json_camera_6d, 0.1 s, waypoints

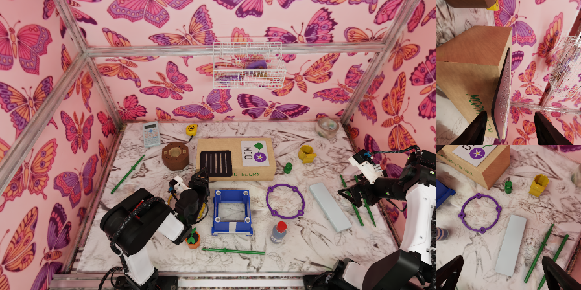R 423 126 749, -35 8 93, 84 -42 35, 93. L -47 114 899, 26 -67 70, -2 -72 -69, 54. Camera 880, -1 -64 -77
{"right": {"position": [0.423, 0.126, 0.749], "rotation": [-0.423, -0.902, -0.082, 0.836, -0.424, 0.348], "gripper": 0.093}, "left": {"position": [-0.047, 0.114, 0.899], "rotation": [-0.965, -0.168, 0.202, -0.018, -0.724, -0.689], "gripper": 0.054}}

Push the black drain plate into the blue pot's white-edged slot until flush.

{"right": {"position": [0.423, 0.126, 0.748], "rotation": [-0.419, -0.904, -0.083, 0.835, -0.420, 0.355], "gripper": 0.093}, "left": {"position": [-0.047, 0.112, 0.903], "rotation": [-0.969, -0.154, 0.192, -0.019, -0.730, -0.683], "gripper": 0.053}}
